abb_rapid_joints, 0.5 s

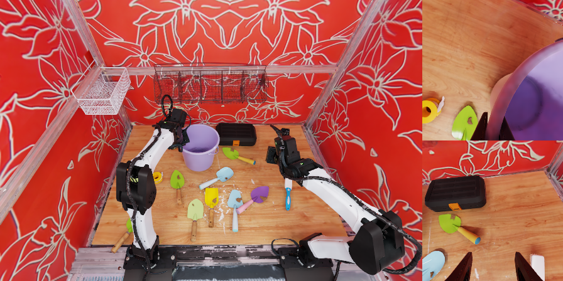R joints 21 76 59 -24 21 21, 373 -221 218, 79 -7 -61, -14 -99 -6, 50. L joints -15 111 100 -54 -11 -33, 460 221 177, 46 8 -88, 35 -93 10, 13. Camera -129 63 894, 64 0 -77, -1 -100 0
T_ROB_R: MoveAbsJ [21.2,75.9,58.6,-24.1,21.2,21.1], vmax, fine, tool0;
T_ROB_R: g_MoveTo 50.2;
T_ROB_L: MoveAbsJ [-14.6,111.2,100.2,-53.9,-11.0,-33.1], vmax, fine, tool0;
T_ROB_L: g_MoveTo 12.8;

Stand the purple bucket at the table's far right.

T_ROB_R: MoveAbsJ [27.6,85.7,85.7,-51.5,22.1,34.5], vmax, fine, tool0;
T_ROB_L: MoveAbsJ [-20.3,108.4,105.2,-56.7,-5.0,-25.2], vmax, fine, tool0;
T_ROB_L: g_MoveTo 0.0;
